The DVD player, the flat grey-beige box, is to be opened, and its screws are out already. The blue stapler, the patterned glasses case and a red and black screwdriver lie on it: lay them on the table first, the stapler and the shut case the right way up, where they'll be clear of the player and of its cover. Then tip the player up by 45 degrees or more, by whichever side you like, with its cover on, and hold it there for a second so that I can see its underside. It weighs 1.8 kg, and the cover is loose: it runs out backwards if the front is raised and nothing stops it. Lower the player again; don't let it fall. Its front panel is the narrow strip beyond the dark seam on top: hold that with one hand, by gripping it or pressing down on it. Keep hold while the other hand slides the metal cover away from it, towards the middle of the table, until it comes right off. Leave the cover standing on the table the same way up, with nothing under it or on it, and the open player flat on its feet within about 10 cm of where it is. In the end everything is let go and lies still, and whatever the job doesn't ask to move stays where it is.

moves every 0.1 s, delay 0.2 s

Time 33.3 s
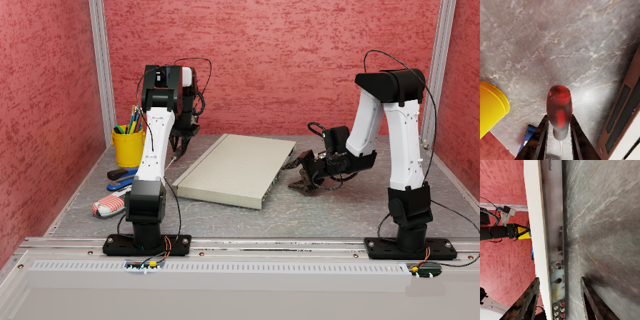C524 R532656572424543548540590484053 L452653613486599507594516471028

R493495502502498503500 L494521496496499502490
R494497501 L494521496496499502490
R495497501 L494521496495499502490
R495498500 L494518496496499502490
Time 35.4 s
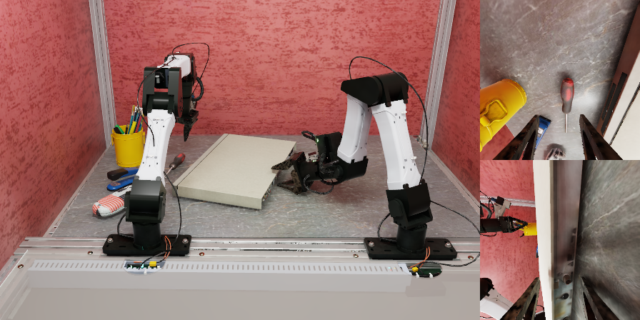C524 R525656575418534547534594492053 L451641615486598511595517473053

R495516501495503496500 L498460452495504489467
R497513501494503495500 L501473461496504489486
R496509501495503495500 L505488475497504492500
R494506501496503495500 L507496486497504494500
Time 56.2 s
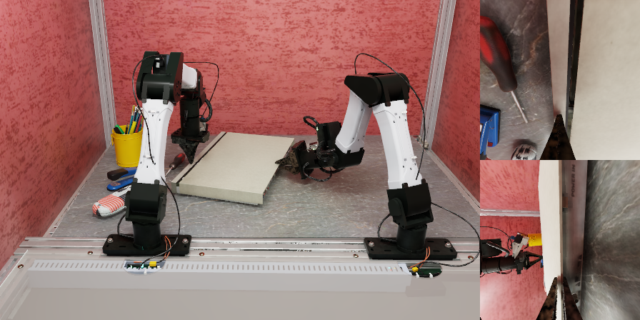C524 R529652588419532550531595490007 L464652590500600500595500470000

R555508481 L500507496
R558510479 L500507496
R558511478497499498494 L500507496
R557512477497499498494 L500507496
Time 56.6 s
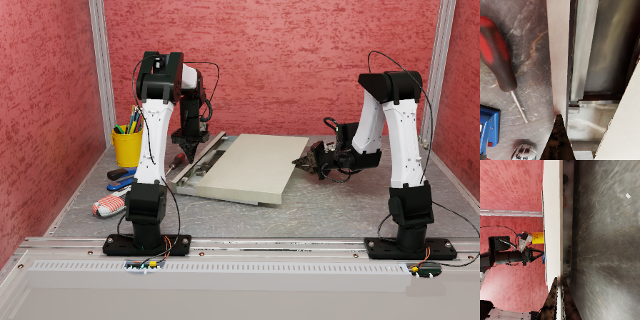C524 R544651584419530550529595491006 L464652590500600500595500470000

R558513476497499498495 L500507496
R558514475497499498495 L500507496
R557514475496499498495 L500507496
R556515474496499497495 L500507496
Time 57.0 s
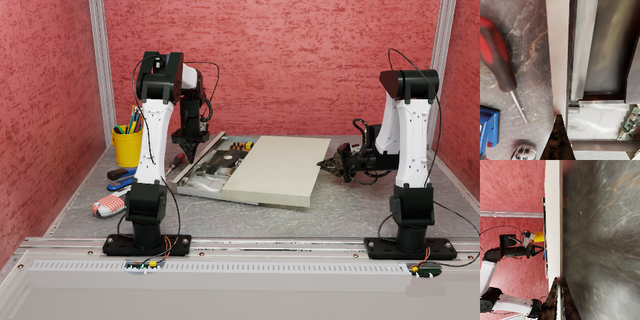C524 R560650580418528550528596492006 L464652590500600500595500470000

R554515473496499497495 L499507496
R547517475496498497495 L499507496
R539518478495498496495 L499507496
R533519479495498495495 L499507496
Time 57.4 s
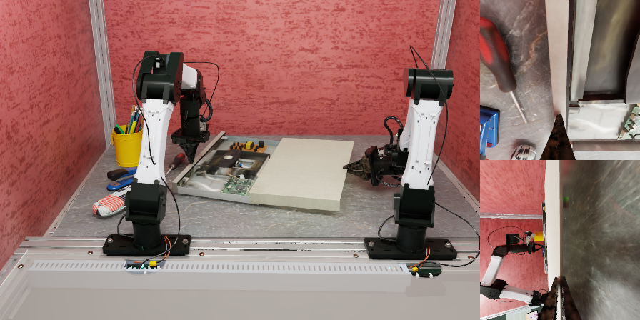C524 R578651575419528551528596492006 L464652590500600501595500470000

R530522479494499493495 L499507496
R526522479494498493495 L499507496
R522524480494498493495 L499507496
R514523483495498494535 L499507496
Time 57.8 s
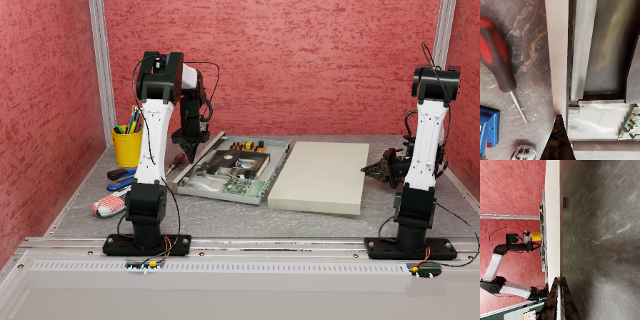C524 R590652572420531551531595491006 L464652590500600501595500470000

R508522485495499494535 L499507496
R502516487495499498524 L499507496
R499511489493500502500 L499507496
R499509489492500503500 L499507496
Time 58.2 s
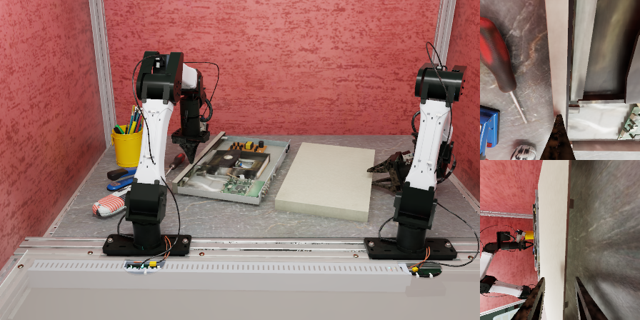C524 R595655570422537550539592494039 L464652590500600501595500470000

R499509490491501504500 L499507496
R505507489492501504500 L499495496498500500540
R512504488493501504500 L499482497498500500540
R516496489496500503500 L495462500498500499535
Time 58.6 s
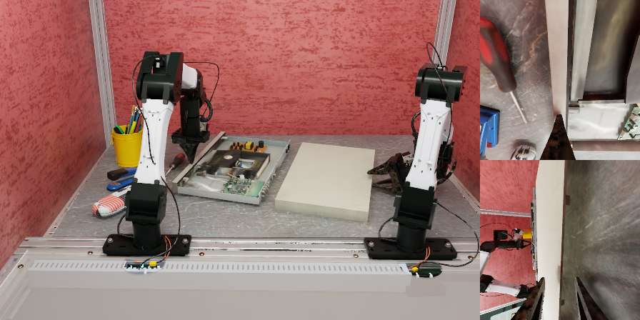C524 R595657568422538549539592491039 L464652591499600501595501470015

R516490489497499502500 L491442505499500499511
R507477488497498503500 L484448508500500499506
R500467488496498503500 L476465503
R495467489496499504500 L478487493494501500500
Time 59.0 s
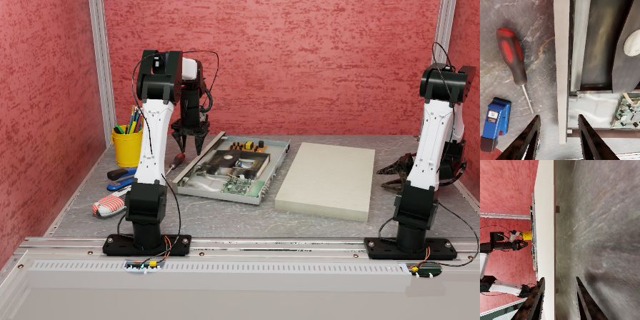C524 R602655568423539550540591491039 L464642593499600502595501470049

R495468491497499503500 L487496492494501500500
R496478493497500503500 L496495495497502499500
R497487494497500503500 L499492499
R496492494497500503500 L500491500
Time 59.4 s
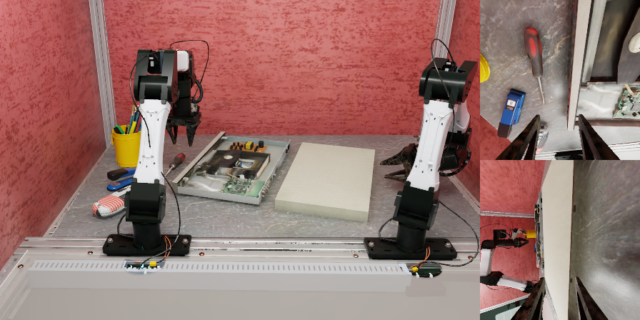C524 R602647567422539549539592490039 L458638593499600499596501471050

R497493496 L500491501
R498493497 L501492501
R499493498 L500494501
R499493498 L500497500
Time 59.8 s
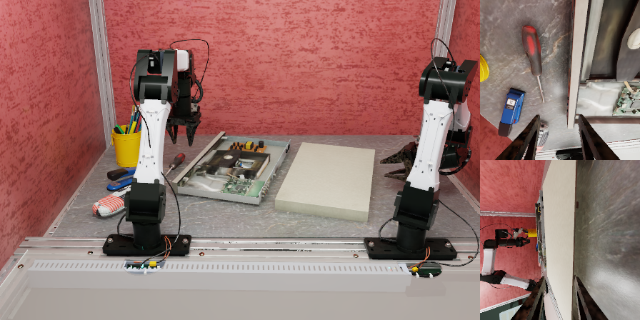C524 R602646566421538548538592489039 L458637593499600498595500470050

R499494499 L499498500
R499496500 L499497500
L499498501
L499498501
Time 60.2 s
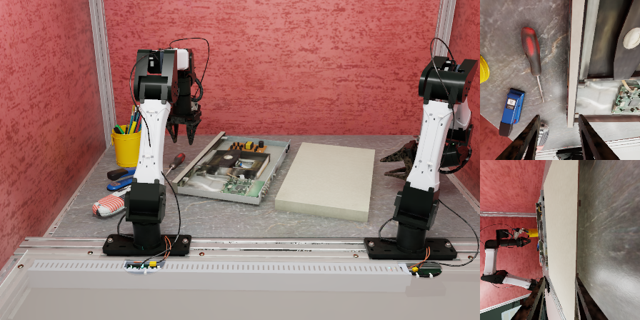C524 R602645565421538547537592488039 L458637592500600498595499469050

L499498501
L499498501
L499498501
L500498501
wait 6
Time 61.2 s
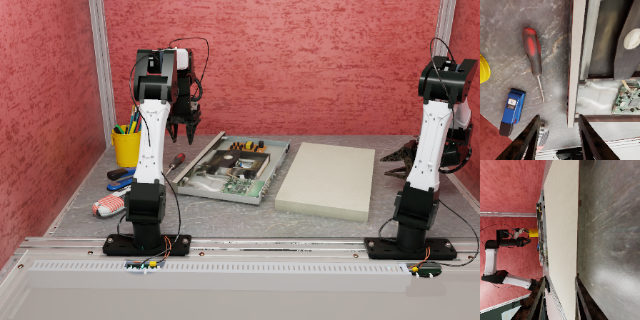C524 R602645565421538547537592488039 L458636593500600498595499469050

hold
hold
hold
hold
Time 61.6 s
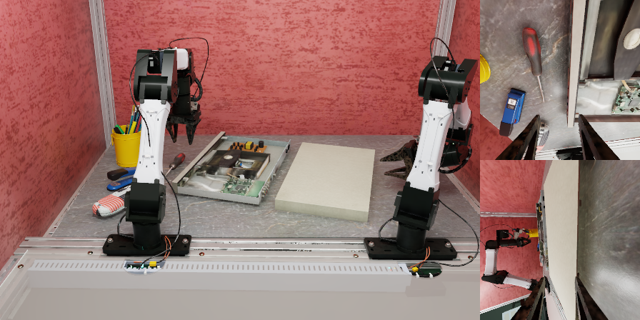C524 R602645565421538547537592487039 L458636593500600498595499469050

done
